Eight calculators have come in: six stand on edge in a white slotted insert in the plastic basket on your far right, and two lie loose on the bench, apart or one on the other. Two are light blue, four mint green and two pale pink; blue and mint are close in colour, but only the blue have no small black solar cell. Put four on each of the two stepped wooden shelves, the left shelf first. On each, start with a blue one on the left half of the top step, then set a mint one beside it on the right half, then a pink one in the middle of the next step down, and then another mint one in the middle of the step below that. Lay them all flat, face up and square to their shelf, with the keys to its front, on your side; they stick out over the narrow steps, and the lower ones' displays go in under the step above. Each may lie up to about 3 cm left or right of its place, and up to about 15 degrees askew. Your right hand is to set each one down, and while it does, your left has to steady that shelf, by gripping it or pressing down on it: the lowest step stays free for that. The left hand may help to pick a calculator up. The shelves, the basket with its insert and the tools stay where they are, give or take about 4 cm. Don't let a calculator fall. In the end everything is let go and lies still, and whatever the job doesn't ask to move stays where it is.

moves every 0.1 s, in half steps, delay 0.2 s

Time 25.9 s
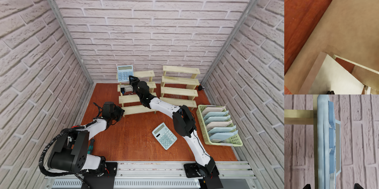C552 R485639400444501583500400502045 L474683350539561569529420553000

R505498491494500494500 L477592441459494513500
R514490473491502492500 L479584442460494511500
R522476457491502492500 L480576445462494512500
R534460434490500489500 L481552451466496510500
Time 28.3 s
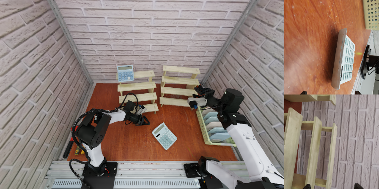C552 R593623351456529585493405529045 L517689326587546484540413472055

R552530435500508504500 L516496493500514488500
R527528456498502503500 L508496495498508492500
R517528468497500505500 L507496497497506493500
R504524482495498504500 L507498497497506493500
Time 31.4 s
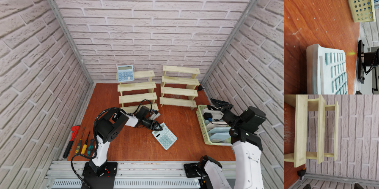C552 R607627337463527589499404528045 L540694318591534475525409465055

L502528482496492510500
L497530486495492511500
L492530490495492511500
L491530492495494511500
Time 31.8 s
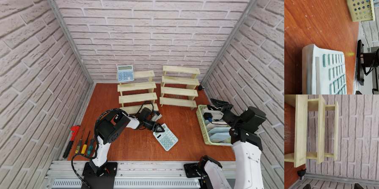C552 R607627337463527589499404528045 L543694316591534475524410465055

L488530493495494511460
L488530493495494511460
L490524494498494508463
L494512499500496504483
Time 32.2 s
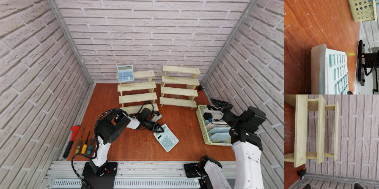C552 R607627337464527589499404528045 L542696315590536475527410467017

L499500502500496500485
L499500502500498500486
L499500502502498501486
R492500509506492499500 L498496499
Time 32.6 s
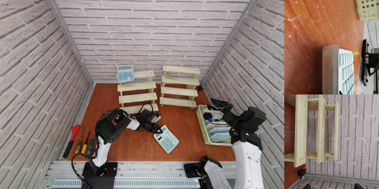C552 R607627337464527589499404528045 L542698315590538476529410468016

R483498516511486497500 L497492498499500502490
R458518530514468499500 L493476496498500503490
R432542538515452502500 L491460495497500505490
R404560534515438507500 L490430496
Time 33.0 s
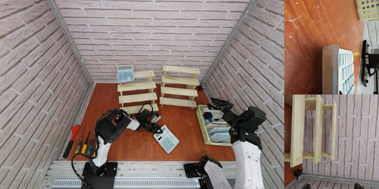C552 R606627340461523589497403524045 L541698314589538477530410469016

R387564527517430511500 L490402501
R381558506520426510500 L481374519505496496490
R380546489524426510500 L471356539511492490490
R389542467526428511500 L441362565512480491490
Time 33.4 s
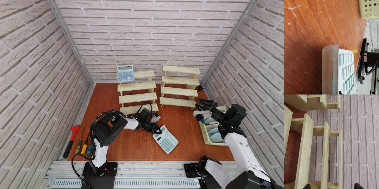C552 R590642346434519572496403522045 L539691312587543476536411473016

R394546451524430510500 L412376582512472491490
R401548436523434509500 L386400582504466493490
R406546428519436507500 L372418574496464495490
R411540424517442506500 L389432551490472494490
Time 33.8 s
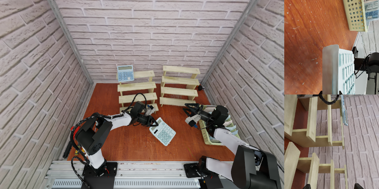C552 R574652342413509547497401515045 L527675324591542492539411475016

R414536426514446504500 L409432533486480492490
R428528434511456502500 L452430506493492489490
R442522445508464502500 L484424492498502487490
R461516460503474502500 L508422484507508485490
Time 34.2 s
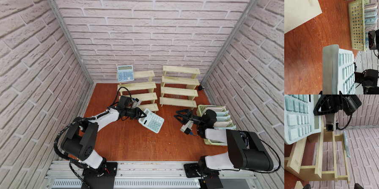C552 R559659333403505522497400509045 L509671333589545507545411491016

R473518472499482502500 L516428486507510485490
R485512479497488501500 L517434492508510486490
R491510485496492500500 L516436493508508486490
R494514487493494500500 L513438498509508485490
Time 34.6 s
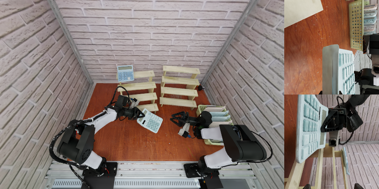C552 R555660329401503513497400504045 L509669331589545505545411492016

R493514489493494500500 L512438500509506485490
R493514489493494500500 L509438501511506486490
R495516490491496499500 L509438501511506486490
R496514491493496500500 L509444501511506486490
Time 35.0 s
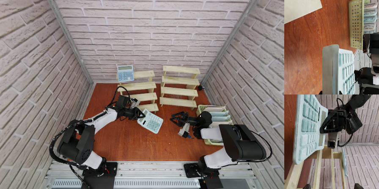C552 R554660329401503512497400503045 L509668330589544505545411492016

R497510493494498499500 L507462500506504490490
R498506496 L503484499501502494490
hold
R500496500 L500502504
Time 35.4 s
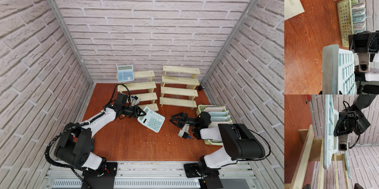C552 R554662328401504510497400508045 L511661330592539504539409487016

R500494500 L500504504
R502494501 L500504504
R502496501 L501504503
L499506502
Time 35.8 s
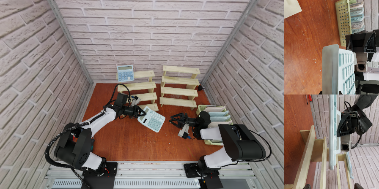C552 R554662328401504510496400508045 L511661330592538504538409486016

L499506502
L499506502
L500506500
L500506500
L500506500
L499506502
L499506502
L499506502
L500506500
L500506500
L500504500
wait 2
R493500503497502501500
R489502507496506500500
R468500511494508499500
R449500511492508498500
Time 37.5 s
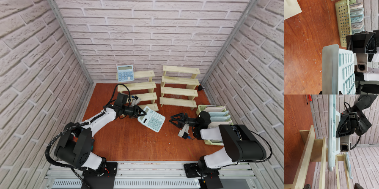C552 R553662327401504510496400507045 L511661330592538504538409486016

R435500509494506499500
R433500513496506500500
R448502515496506500500
R462504516496506500500
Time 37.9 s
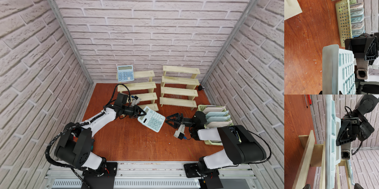C552 R544661326400505508496400508045 L511661330592538504538409486016

R478508517496506500500
R484508514496506500500
R490508513496504500500
R493506512
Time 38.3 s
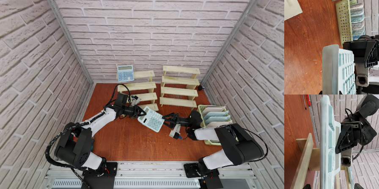C552 R539661326400505508495400508045 L511661331592538504538409486016

R495506511496504500460
R496506510496504500460
R495506509496504500475
R495502509498504499489 L498506499
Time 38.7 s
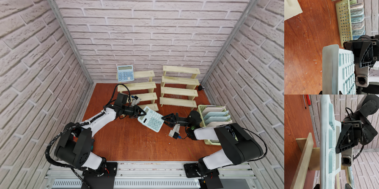C552 R539661327401506508495401509011 L511660331593537504537408486016

R496502510498504499489 L498506499
R498502508498504499489 L498504499
R498502508 L499504497
R498502508 L501504498
R499502506 L501504498
R499502506 L501504498
R499502506 L501504498
R500502507 L501504498
R500502507 L501504498
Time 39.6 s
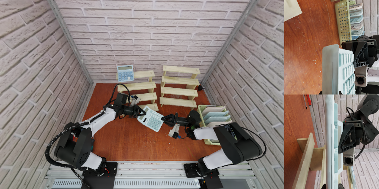C552 R539661327401506508495401510011 L510660331593537505538408487016

R500502507 L502504497
R500502507 L502504497501500503536
R499502506 L501504498501500503536
R500500504 L502502497499502502526
R503496495
R502494492503494502490
R502492492505494503490
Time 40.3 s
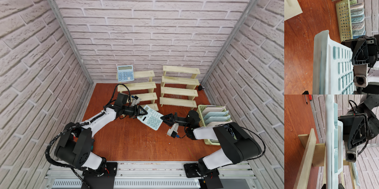C552 R538663329401507513494401513011 L511661330592538504539409486050

R504492490505494503490 L490498496
R501492491503494502490 L485498491497504501500
R501496494 L467490485497506501500
R502498497 L449480480496508500500
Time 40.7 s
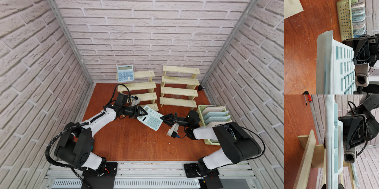C552 R538662328401506511495401511011 L510662330592540504540409487050

L431462490498502499500
L422446497501498498500
L419448513502484504500
L417456528501470510500
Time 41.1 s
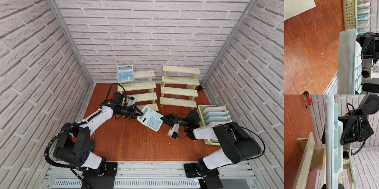C552 R538662327401506509495401511011 L500661330590542504543410491050

L421480541495448516486
L424500554491432523486
L432520561485420521482
L433534567480412518489
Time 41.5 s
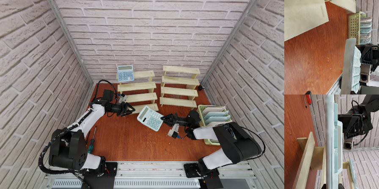C552 R538662328401506509495401511011 L488658335585549522550413501037

R501502503 L430540572478404512483
R501502506498504499490 L423536575481398507489
R500492523498516496490 L426530570490402501487
R498484541499526494490 L427526565498406496492
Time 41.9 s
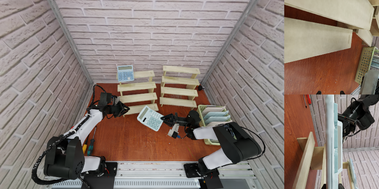C552 R538662328401506509495401511011 L481666342564562545552422534016

R493458573504542493490 L444530552503424495489
R490436597510554492490 L461530544506440494494
R485424615510564487490 L477532533510462495500
R486424625509570485490 L487540525508476495500
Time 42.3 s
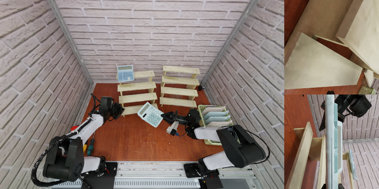C552 R538656336403507524495401510011 L474674347543566562536425555000

R494426632505574484490 L492546516507486497500
R501430632501576484490 L495540511506490499500
R503432624496576488490 L496528510506492499500
R500432618494572491490 L497526505503494499500
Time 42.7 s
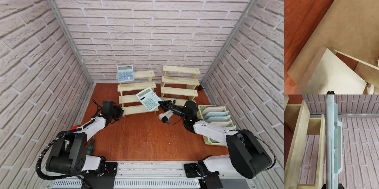C552 R535642354416510553493400507011 L473683348539566564531425558000

R490450607490562496490 L494536491494494501500
R484468598486554501490 L489546479487494502500
R482484576487540502490 L487556468481492505500
R479488557491530504490 L485564460475492506500
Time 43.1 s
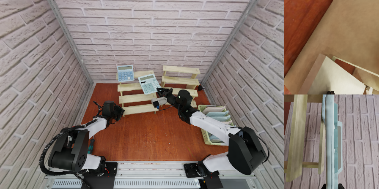C552 R532631370435512575494401511011 L473683350539562568530422554000

R483486534497520505490 L483574452470492507500
R486482519501512506490 L481582446467492508500
R490478508504506505490 L480588441464492508500
R490474505505504503490 L480592438461492509500
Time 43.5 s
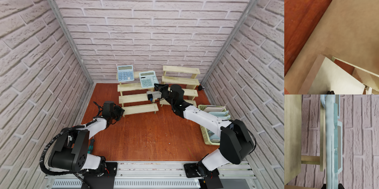C552 R530633377444517581495402518011 L473683350539561569530421553000

R491472504507502504490 L478592437459492510500
R489472503507502504490 L478592437459492510500
R487474502507500504490 L480590438459492510500
R487474502507500504490 L480590438459492510500
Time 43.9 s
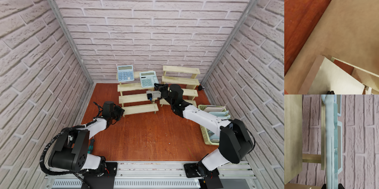C552 R530633377445518582495402519011 L473683350539561569530421553000

R490476501507500504490 L480590438460492508500
R494482501505500503490 L480590438460492508500
R499488502 L480590438459492510500
R499490502 L480590438460492511500
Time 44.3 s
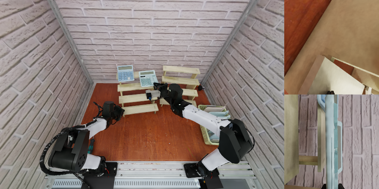C552 R529631377445517582496402517011 L473683350539561569530421553000

R499492502 L480590438459492510500
R499494502 L480590438459492510500
L480590438459492510500
L480590438459492510500
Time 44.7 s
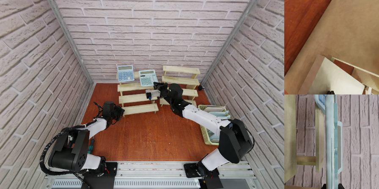C552 R528630378445515582497401516011 L473683350539561569530421553000

L480590438459492510500
L480590438459492510500
L480590438459492510500
R495504509 L480590438459492510500
R491508518502498501490 L480590438459492510500
R484518544504498500490 L480590438460492511500
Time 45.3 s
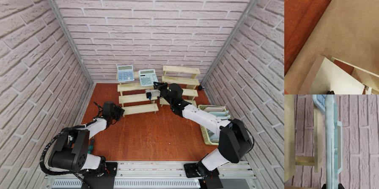C552 R528629378445515582497401516011 L473683350539561569530421553000

R482526567 L480590438459492510500
R482530586507498500490 L480590438459492510500
R488526596510498499490 L480590438459492510500
R496516589513498501490 L480590438459492510500
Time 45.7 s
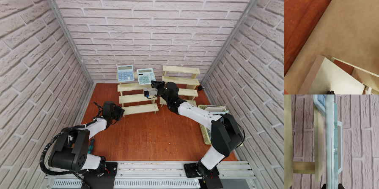C552 R523633387445513582498401515011 L473683350539561569530421553000

R499508582516498501490 L480590438460492511500
R499502558516498501490 L480590438459492510500
R500498545518498502490 L480590438459492510500
R503504525514498499490 L480590438459492510500
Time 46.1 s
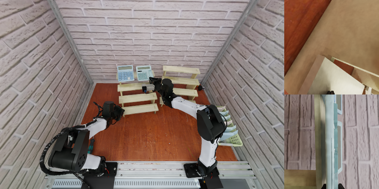C552 R522638401445509583499400510011 L473683350539561569530421553000

R507510516513498498490 L480590438459492510500
R509512508508500498490 L480590438460492511500
R510512506505500496490 L480590438459492510500
R511514505 L480590438459492510500
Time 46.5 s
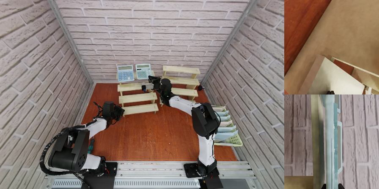C552 R521638404445503583501400504011 L473683350539561569530421553000

R511516505 L480590438460492511500
R511520505 L480590438460492511500
R511520505 L478590437459492510500
R511520505 L480590438459492510500
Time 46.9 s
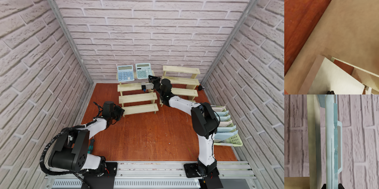C552 R521637404445501583501400502011 L473683350539561569530421553000

R511520505 L480590438460492508500
R510520504 L480590438460492508500
R506520501 L480590438459492510500
R501516498 L480590438459492510500
R499514497 L480590438459492510500
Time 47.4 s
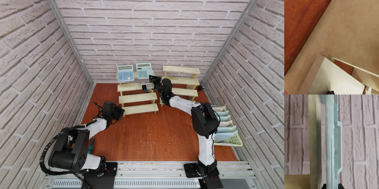C552 R522638405445502584499400502011 L473683350539561569530421553000

R499510497 L480590438459492510500
R498506499 L480590438460492511500
L480590438460492511500
L480590438459492510500
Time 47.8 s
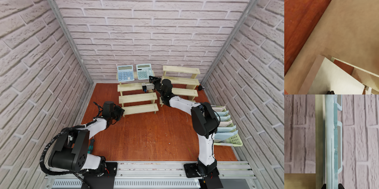C552 R522640405445503583498400503011 L473683350539561569530421553000

L480590438459492510500
L480590438459492510500
R500500500499500502535 L480590438460492511500
R500500500499500502535 L480590438459492510500
R500502500499500502526 L480590438459492510500
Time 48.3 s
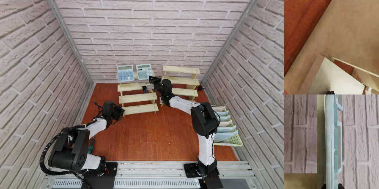C552 R522639405445503583499400503019 L473683350539561569530421553000

R500508500 L480590438459492510500
R500512500 L480590438459492510500
R500512500 L480590438459492510500
R500512500 L480590438459492510500
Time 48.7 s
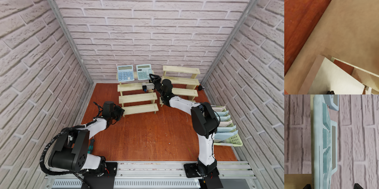C552 R522638405445501583500400501045 L473683350539561569530421553000

R501510494493500496500 L480590438460492511500
R504510490491500495500 L480590438459492510500
R511500471488500493500 L480590438459492510500
R519484453486500492500 L480590438459492510500
R538474432483504489500 L480590438459492510500
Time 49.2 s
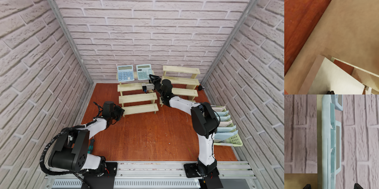C552 R523642404445506583498400505045 L473683350539561569530421553000

R552462419481508488500 L480590438459492510500
R573484423473518483500 L480590438459492510500
R591518432462526474500 L480590438459492510500
R614548448452536468500 L480590438459492510500
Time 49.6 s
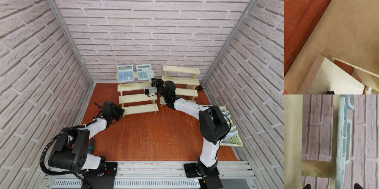C552 R529641393447519583492402517045 L473683350539561569530421553000

R632568457446544462500 L480590438460492511500
R650572459444550458500 L480590438459492510500
R658568457444552454500 L480590438459492510500
R658552449445552452496 L480590438459492510500
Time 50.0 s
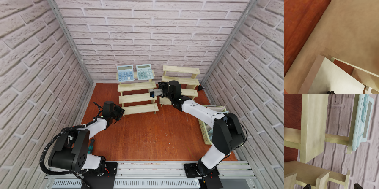C552 R545648386466545583482411541045 L473683350539561569530421553000

R655530447451550451500 L480590438460492511500
R654516440453550450495 L480590438459492510500
R654514433452550449500 L480590438459492510500
R653514423449550445500 L480590438459492510500
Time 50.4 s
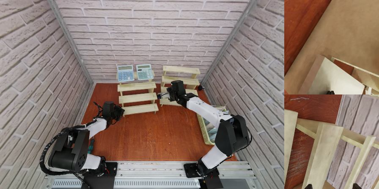C552 R567657380499570572477430568041 L473683350539561569530421553000

R653518416448548444500 L480590438460492511500
R653528409441548443500 L480590438459492510500
R655532401440548442500 L480592438459492510500
R651520400439546443495 L480590438459492510500
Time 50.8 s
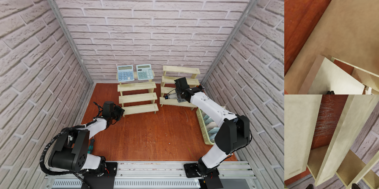C552 R587658371531580552483451586040 L473683350539561569530421553000

R648508401439544443495 L480590438460492511500
R635496411443540448500 L480590438460492511500
R625490420447536453500 L480590438459492510500
R601486431453528462500 L480590438459492510500
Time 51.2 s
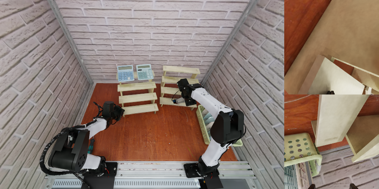C552 R608662361557579520497478597035 L473683350539561569530421553000

R583480441461520469500 L480590438459492510500
R558478456468512476500 L480590438459492510500
R541478464475508480500 L480590438459492510500
R526480474481502486500 L480590438459492510500
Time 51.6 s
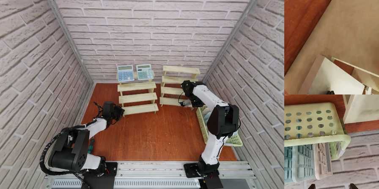C552 R620663355568573499509493599035 L473683350539561569530421553000

R519482477484500488500 L480590438459492510500
R516480477485500491500 L480590438460492511500
R515482479485500491500 L480590438460492511500
R515482479485498491500 L480590438459492510500
